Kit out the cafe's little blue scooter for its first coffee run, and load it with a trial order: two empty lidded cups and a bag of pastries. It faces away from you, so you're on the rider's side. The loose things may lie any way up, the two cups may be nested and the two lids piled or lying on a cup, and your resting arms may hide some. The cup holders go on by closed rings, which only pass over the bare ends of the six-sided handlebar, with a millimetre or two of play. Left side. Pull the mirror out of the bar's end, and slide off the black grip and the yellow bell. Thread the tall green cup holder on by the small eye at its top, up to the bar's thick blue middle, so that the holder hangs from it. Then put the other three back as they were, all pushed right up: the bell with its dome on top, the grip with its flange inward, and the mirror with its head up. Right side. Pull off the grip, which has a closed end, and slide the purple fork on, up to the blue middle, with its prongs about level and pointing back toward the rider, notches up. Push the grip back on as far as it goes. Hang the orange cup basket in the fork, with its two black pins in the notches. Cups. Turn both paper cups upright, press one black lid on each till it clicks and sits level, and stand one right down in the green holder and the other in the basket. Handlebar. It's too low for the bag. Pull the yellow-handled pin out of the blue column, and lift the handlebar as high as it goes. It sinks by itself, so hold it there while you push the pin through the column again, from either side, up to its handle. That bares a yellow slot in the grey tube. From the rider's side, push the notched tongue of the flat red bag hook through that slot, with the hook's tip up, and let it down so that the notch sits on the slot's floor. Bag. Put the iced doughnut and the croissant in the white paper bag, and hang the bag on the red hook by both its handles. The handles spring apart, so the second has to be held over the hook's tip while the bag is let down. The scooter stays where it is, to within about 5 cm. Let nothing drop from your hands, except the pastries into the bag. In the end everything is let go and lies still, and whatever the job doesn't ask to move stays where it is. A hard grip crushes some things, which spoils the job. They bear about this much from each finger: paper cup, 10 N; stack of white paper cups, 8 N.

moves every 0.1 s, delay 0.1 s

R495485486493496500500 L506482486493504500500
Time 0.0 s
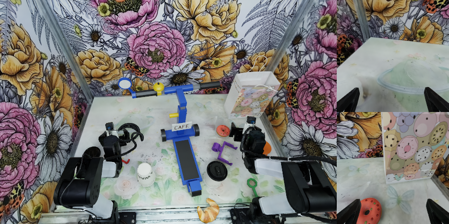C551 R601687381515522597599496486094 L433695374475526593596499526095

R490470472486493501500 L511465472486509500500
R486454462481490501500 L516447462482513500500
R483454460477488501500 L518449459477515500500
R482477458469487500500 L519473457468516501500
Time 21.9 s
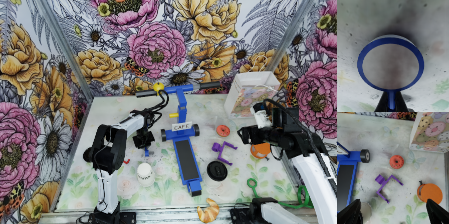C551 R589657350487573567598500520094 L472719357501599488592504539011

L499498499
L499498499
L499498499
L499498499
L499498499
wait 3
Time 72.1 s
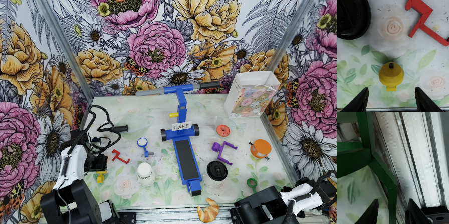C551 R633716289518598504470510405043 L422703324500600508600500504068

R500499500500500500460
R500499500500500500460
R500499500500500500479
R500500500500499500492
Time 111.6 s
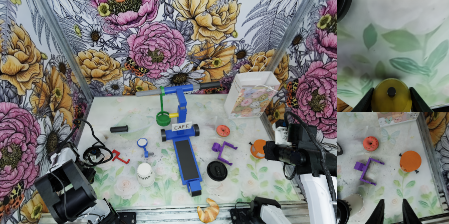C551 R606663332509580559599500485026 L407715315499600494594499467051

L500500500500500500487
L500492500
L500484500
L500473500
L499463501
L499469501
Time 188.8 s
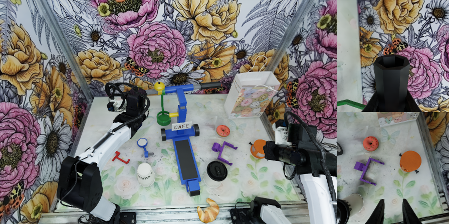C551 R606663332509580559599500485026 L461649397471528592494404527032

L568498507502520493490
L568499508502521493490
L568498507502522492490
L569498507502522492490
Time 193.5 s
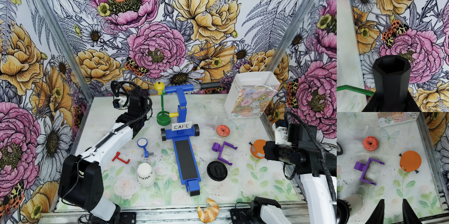C551 R606663332509580559599500485026 L472649399489527596496404526032

L539498504501506498490
L536498504501506498490
L534498504501507498490
L532498503501507498490
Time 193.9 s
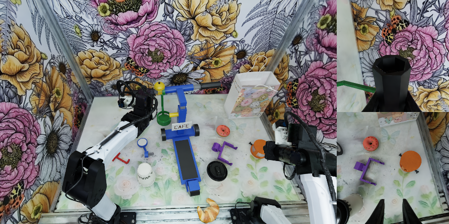C551 R606663332509580559599500485026 L477649400488527596496404526032

L532498503501507498490
L533498503501507498490
L532498503501507498490
L530498503501507497490
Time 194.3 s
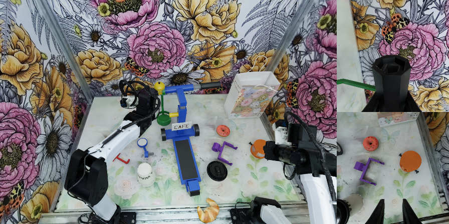C551 R606663332509580559599500485026 L479649400488527596496404526032

L527498503501508498490
L526498502501508498490
L525498502501508498490
L525498502501508498490
L525498502501508498490
L525498502501508498490
L525498502501508498490
L524498502501507498490
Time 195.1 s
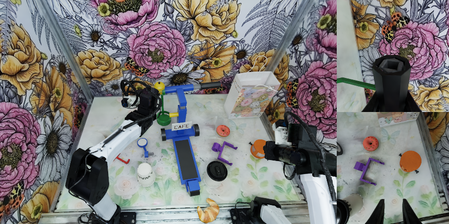C551 R606663332509580559599500485026 L480649400488527596496404527032

L521498502501507498490
L520498502501507498490
L520498502501507498490
L514498501501505498490
L509498500501503499490
L509498500501504499535
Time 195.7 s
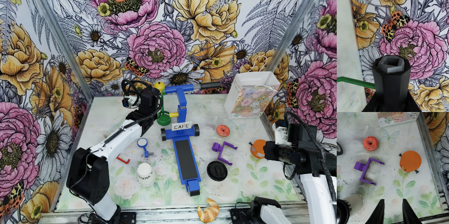C551 R606663332509580559599500485026 L480649400488527596496404527032

L509498500501504499535
L505495501502502498523
L495489504505498497500
L495489504505498497500
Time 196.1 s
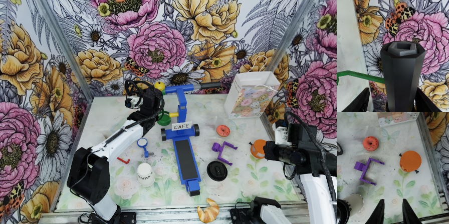C551 R606663332509580559599500485026 L484651399493531595499405531066

L496489504505498497500
L491486493504496498500
L487484483504494498500
L489483468502496499500
L490479458502497499500
L488482464501496500500
L481488474499498501500
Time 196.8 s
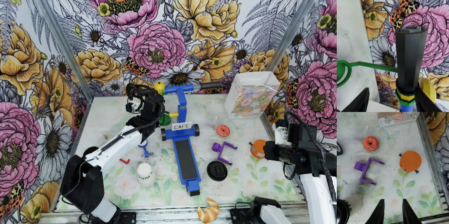C551 R606663332509580559599500485026 L488653387499537593505407537066

L476493483496499502500
L474502483493502504500
L474504484492504506500
L474507486491505507495
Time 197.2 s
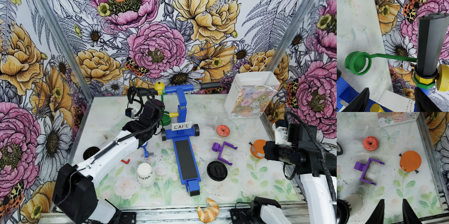C551 R606663332509580559599500485026 L488660379505551586515414549066

L476508487491506508495
L478509489491507508500
L478511490491507509500
L478511492492507510500
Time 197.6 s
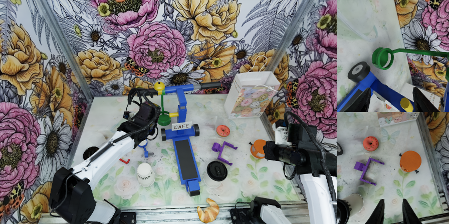C551 R606663332509580559599500485026 L486670372512567573531428562062

L479511494492508510500
L479513496492508511495
L480515499492508511495
L481516502492509511500
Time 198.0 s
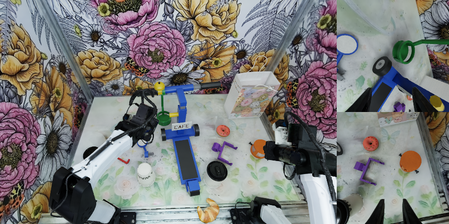C551 R606663332509580559599500485026 L484680365515581557547444568057

L481514504492509511500
L481510507493510511500
L482507510494510510500
L481507511494511510495
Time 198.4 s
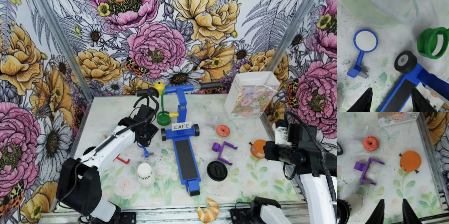C551 R606663332509580559599500485026 L482690360514592537563463568057

L480508511494511510495
L480509511493511510495
L480509512493512510500
L480509512493512510500
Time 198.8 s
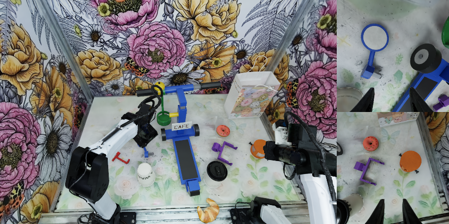C551 R606663332509580559599500485026 L480697357513598518576479561051

L479508513493512510500
L480503514497508508500
L480501514498506508500
L480500514499505507500
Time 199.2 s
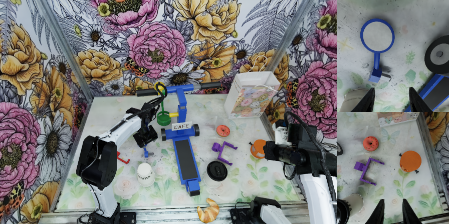C551 R606663332509580559599500485026 L479703356510599502585490551051

L481499516499504507500
L481499517501503507500
L480499517500503507494
L480499516500503507494
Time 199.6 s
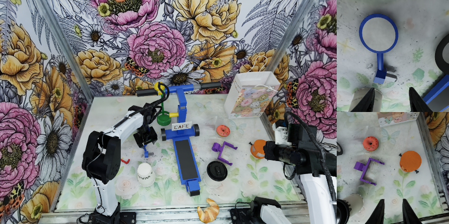C551 R606663332509580559599500485026 L478705354507599492590497544048

L479500517499503508500
L479500515499503508500
L480497515501501507500
L481495516504499506500
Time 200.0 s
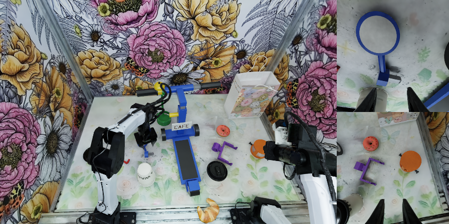C551 R606663332509580559599500485026 L477707354504599483593502537045

L481493517506497506500
L482493519508496505500
L482494520508495505500
L483495520508495505500
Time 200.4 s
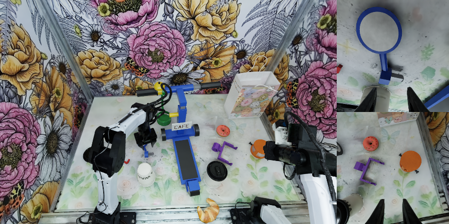C551 R606663332509580559599500485026 L477706354504598482593503536045

L485495519508496505500
L490496515507498505500
L494498510505498504500
L497498506503499502500
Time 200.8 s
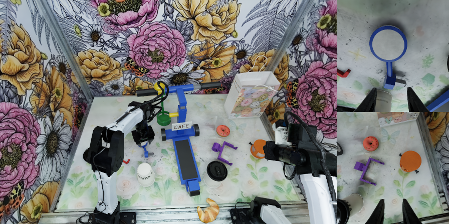C551 R606663332509580559599500485026 L473705358500599487592505539045

L499499503
hold
hold
hold
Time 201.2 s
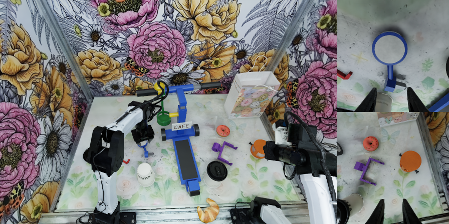C551 R606663332509580559599500485026 L472705359499599489592505539045

hold
L499510497
L498518495
L497525493
L497524493
L499519497
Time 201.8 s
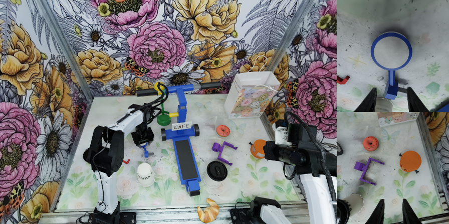C551 R606663332509580559599500485026 L472711357499599488592506540045

L500516498
L500515497
L500515495
L500513495
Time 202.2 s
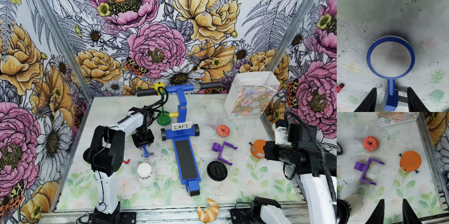C551 R606663332509580559599500485026 L472714358500600490592504540045

L500513494
L499514494
L499515493497501500500
L499514493497501500500
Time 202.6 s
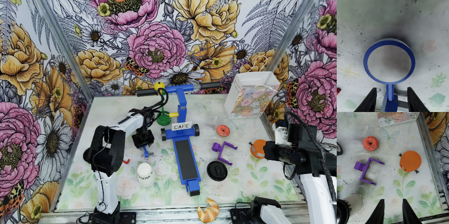C551 R606663332509580559599500485026 L472716358500600491592503540045

L499512493497501500500
L499511492496501501500
L499510492496501501500
L499510492496501501500
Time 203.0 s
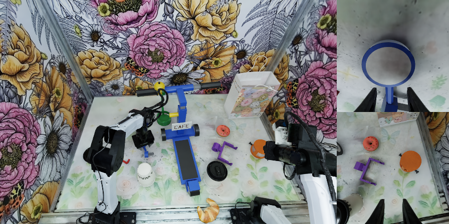C551 R606663332509580559599500485026 L472717358500600492592503540045

L499510492496501501500
L499509492496501501500
L499506494497501500500
L500503497
L501500498
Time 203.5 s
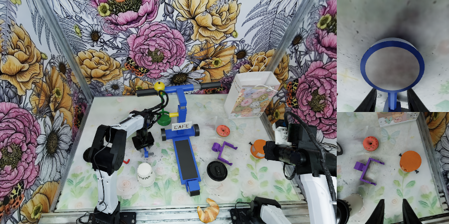C551 R606663332509580559599500485026 L471719356499599489592505540045

hold
hold
hold
L501499500500500500460
L501499500500500500460
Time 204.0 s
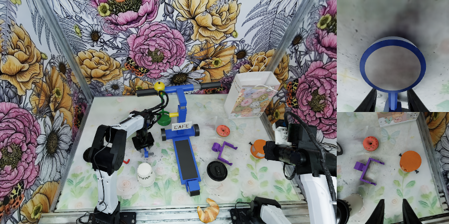C551 R606663332509580559599500485026 L472719356500599488592505539023

L501499500500500500477
L500499500500500500490
L500499500500500500490
L500499500500500500490
L500492500
L500484500
L500473500
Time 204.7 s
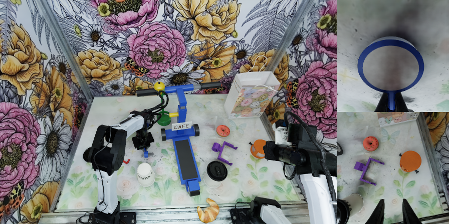C551 R606663332509580559599500485026 L471719356499599487592506539011

L501463502
L501467503
L501474501
L500481500
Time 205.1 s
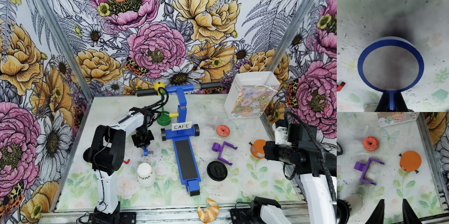C551 R606663332509580559599500485026 L471713356499599486592506539011

L501484501
L501485503503500499490
L502485504504500499490
L501486505504500499490
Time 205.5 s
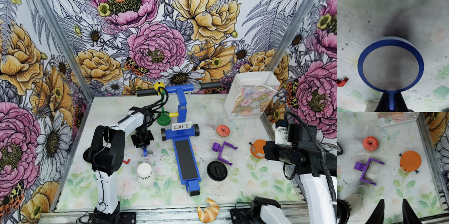C551 R606663332509580559599500485026 L471712355499599485592507539011

L501490504503500499490
L500496502
hold
L500502499
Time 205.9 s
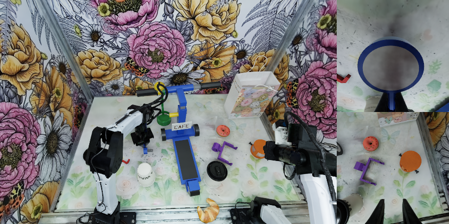C551 R606663332509580559599500485026 L472709356500599489592505539011

L500502500
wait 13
L496491506508499501490
L491480512515499501490
L487470517523498502490
L484460521528498502490
L482458525530497503490
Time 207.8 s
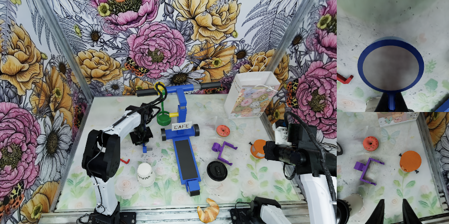C551 R606663332509580559599500485026 L470703358499600503592499539011

L481460527530496503490
L480463527530496504490
L480463528530496504490
L480459529531497504490
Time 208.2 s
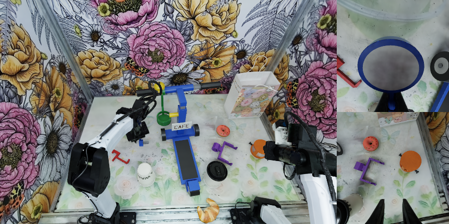C551 R606663332509580559599500485026 L466693363497596527591492541011

L480457531533497504490
L480455531533496504490
L481454532534496504490
L481452533534496503490
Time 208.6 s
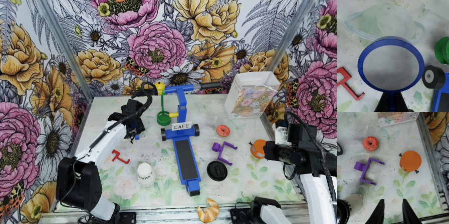C551 R606663332509580559599500485026 L461684369493586550591485539011

L481450533535496503490
L480448532535496503490
L481445532536496503490
L481442531537496503490
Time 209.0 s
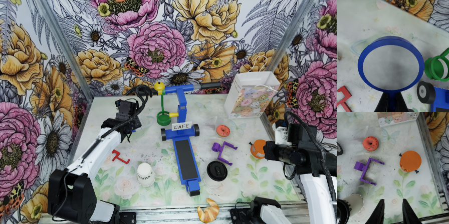C551 R606663332509580559599500485026 L457676374490573567591479536011

L481440530538496502490
L481438529538496502490
L481435528539496502490
L482432527539496502490
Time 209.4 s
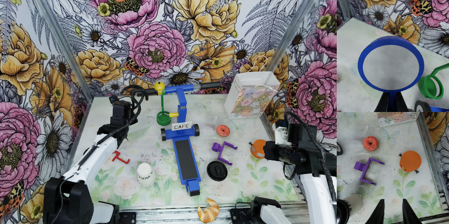C551 R606663332509580559599500485026 L452666382487551585591472531011

L482430525540496502490
L482428523540496502490
L482428521541496502490
L490440516533497501490
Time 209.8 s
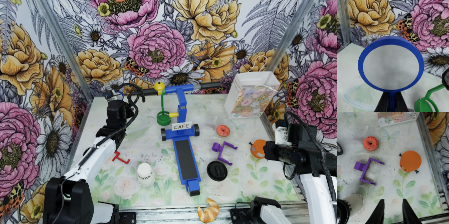C551 R606663332509580559599500485026 L447654389484526595591467524011

L499454511525498501490
L504466506518498500490
L505471503515498500490
L507474502514498499490
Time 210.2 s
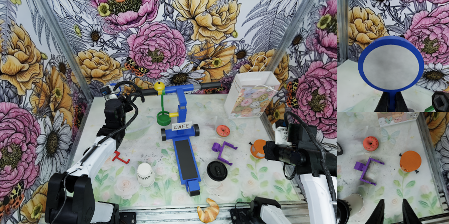C551 R606663332509580559599500485026 L447648392482513598592466521011

L507474502513499499490
L507475502512498499490
L504476501512498499490
L502475501511498499490
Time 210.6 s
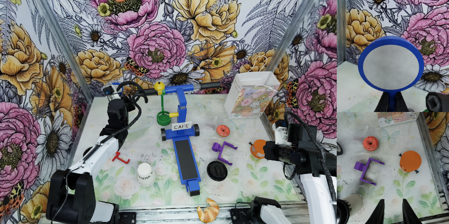C551 R606663332509580559599500485026 L449648393482511598592466520011

L499474500511498499490
L499474500511499499490
L499475500511499499490
L499475500511499499490
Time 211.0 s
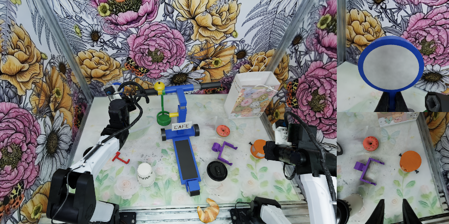C551 R606663332509580559599500485026 L450647393482510598592466521011

L500477500510499499490
L500481499508499499490
L500486499506500499490
L500490499504500499490
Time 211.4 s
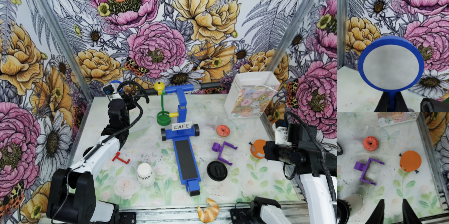C551 R606663332509580559599500485026 L450643393481503598591464519011

L500494500
L500497500
hold
hold
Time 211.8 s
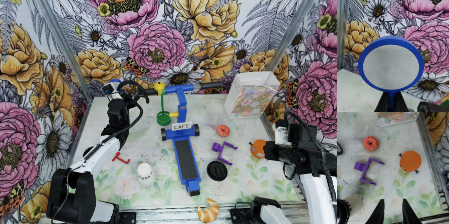C551 R606663332509580559599500485026 L450641393481501598591464518011

hold
L502498501
L505497503500502500490
L505498503
L507501504
L509504505497503501490
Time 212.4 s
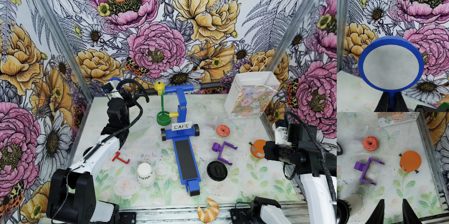C551 R606663332509580559599500485026 L450639394481500598591463517011

L508505505497503501490
L505507504497502501490
L504509503496502501490
L504510503496502501490
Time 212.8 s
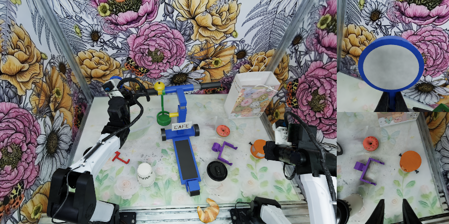C551 R606663332509580559599500485026 L451638394482499598591463516011

L504510503496502501490
L504510503497502501490
L503509502497501501490
L502506501
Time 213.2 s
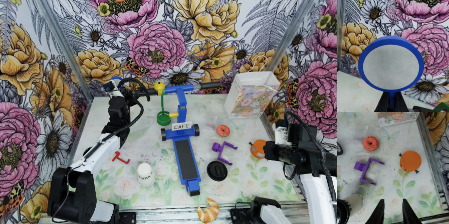C551 R606663332509580559599500485026 L452639395483501598592463516011

L501504500
hold
hold
hold
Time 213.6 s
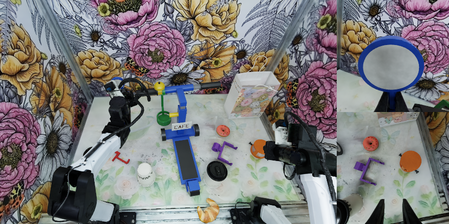C551 R606663332509580559599500485026 L452640395483502599592464516011

L503500501
L507500501500501500490
L509500502
L508498501501501499490
L510497501
L512498501501502499490
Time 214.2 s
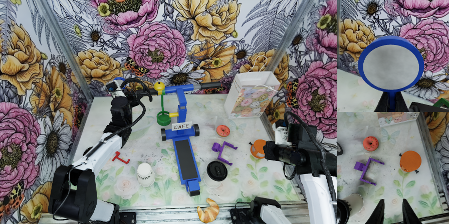C551 R606663332509580559599500485026 L454641395483502599592464516011

L513498501501503499490
L515498501501504499490
L517499500501505499490
L520499501501505499490
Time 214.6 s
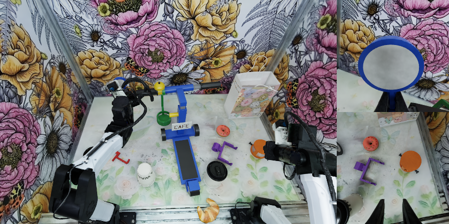C551 R606663332509580559599500485026 L455640396483502599592464517011

L517499500500505499490
L514499500500505499490
L511499499500504499490
L510499499500504499490
